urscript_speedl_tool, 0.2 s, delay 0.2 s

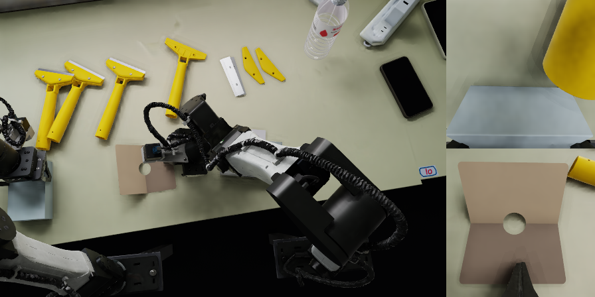R -126 781 137, -72 69 -11, -17 -2 99, 0. L -436 774 93, 4 96 -26, 99 -1 11, 75. Camera 796, 0 98 21, 100 0 0

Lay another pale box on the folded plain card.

speedl(in_tool([0.000, 0.000, 0.000, 0.00, 0.00, 0.00]), a=5) # right
rq_move(255) # right
speedl(in_tool([-0.022, 0.054, -0.031, -0.35, 0.00, -1.30]), a=5) # left
rq_move(67) # left
